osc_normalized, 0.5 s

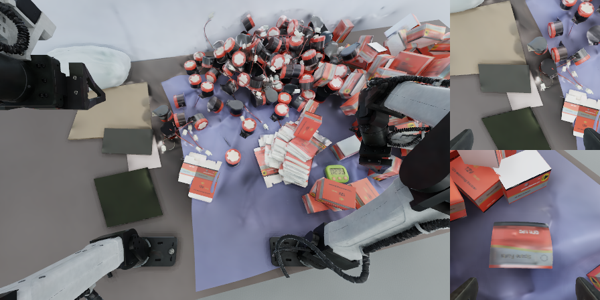R 247 -476 80, -38 -60 -70, -86 50 3, 84. L 278 274 317, 50 0 -87, 0 -100 0, 94. Camera 58 -3 561, 41 0 -91, 0 -100 0

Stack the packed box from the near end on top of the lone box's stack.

[-0.051, -0.078, -0.091, 0.004, -0.007, -0.008, -0.80, 0.000, 0.000, 0.000, 0.000, 0.000, 0.000, -1.00]
